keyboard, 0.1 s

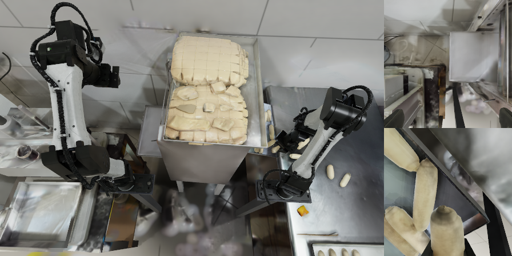R 425 984 401, -26 96 3, 69 21 -70, 24. L -297 560 471, 0 89 45, 100 2 -4, 94. Camera 1047, 0 89 46, 100 0 0

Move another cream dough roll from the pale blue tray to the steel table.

R> x1
